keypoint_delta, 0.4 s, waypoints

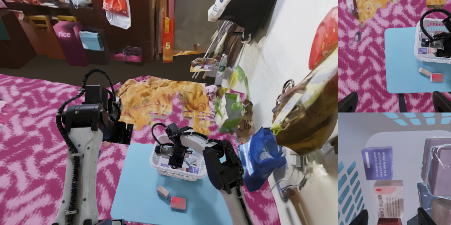R 60 864 445, -10 99 -3, 22 5 97, 61. L -170 531 376, 6 90 44, 99 -1 -12, 94. Camera 934, 2 73 68, 100 -3 0

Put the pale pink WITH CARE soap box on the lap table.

R508511502502498489502502498 L500500500505500499496500500
